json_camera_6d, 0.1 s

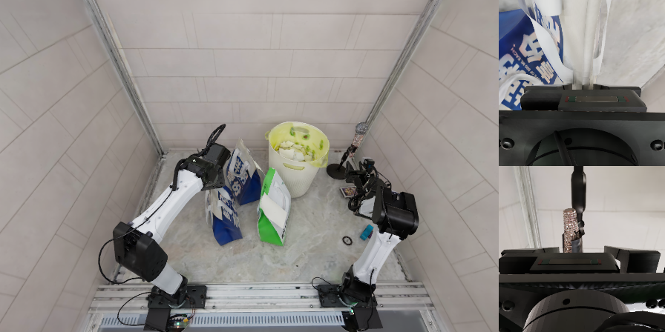R 493 -11 966, 2 -80 60, -100 -1 1, 55. L -152 64 810, -15 19 97, -97 15 -18, 23. Camera 899, 1 -66 -76
{"right": {"position": [0.493, -0.011, 0.966], "rotation": [0.001, 0.603, 0.798, -1.000, -0.014, 0.011], "gripper": 0.055}, "left": {"position": [-0.152, 0.064, 0.810], "rotation": [0.182, 0.969, -0.165, -0.972, 0.153, -0.177], "gripper": 0.023}}

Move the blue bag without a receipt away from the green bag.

{"right": {"position": [0.486, 0.005, 0.913], "rotation": [-0.012, 0.726, 0.687, -1.000, -0.008, -0.009], "gripper": 0.055}, "left": {"position": [-0.149, 0.058, 0.806], "rotation": [0.170, 0.971, -0.167, -0.978, 0.146, -0.148], "gripper": 0.000}}
